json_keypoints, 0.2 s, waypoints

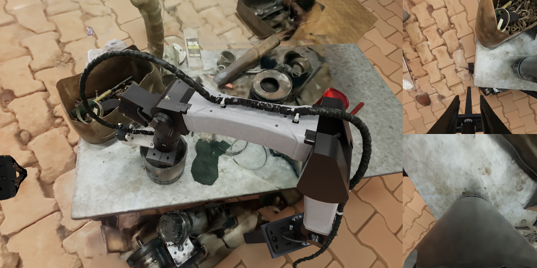R 278 24 90, 5 13 -99, 90 -43 -1, 21. L 244 299 215, 41 -2 -91, -4 -100 0, 36. Camera 53 46 623, 43 -24 -87, -27 -96 13
{"right": {"points": [271.1, 8.3, 208.9, 258.9, 32.3, 90.1, 296.3, 14.7, 89.9]}, "left": {"points": [194.0, 301.3, 323.9, 242.5, 271.5, 214.7, 244.5, 327.0, 214.5]}}

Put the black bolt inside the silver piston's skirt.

{"right": {"points": [270.1, 3.8, 257.6, 258.1, 27.7, 139.0, 294.3, 10.5, 138.6]}, "left": {"points": [193.9, 300.6, 324.4, 242.5, 270.7, 215.1, 244.6, 327.2, 215.2]}}
